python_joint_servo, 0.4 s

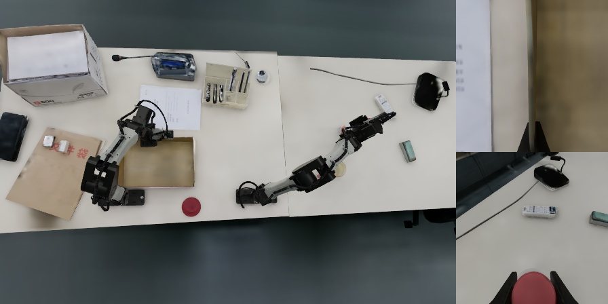R joints -56 112 90 -7 -1 0, 327 -788 204, 50 -70 -50, -82 -58 -1, 35. L joints -20 95 57 -45 18 69, 266 161 45, 0 -33 -94, -100 -1 0, 3. Camera 9 8 1331, 15 -14 -98, -1 -99 14
right.servo_j([-0.980, 1.958, 1.563, -0.128, -0.019, -0.005])
right.gripper.move(0.035)
left.servo_j([-0.342, 1.665, 0.990, -0.781, 0.321, 1.200])
left.gripper.move(0.003)

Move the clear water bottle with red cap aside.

right.servo_j([-0.961, 1.945, 1.705, -0.292, -0.013, -0.004])
right.gripper.move(0.000)
left.servo_j([-0.393, 1.710, 1.062, -0.789, 0.314, 1.145])
left.gripper.move(0.000)
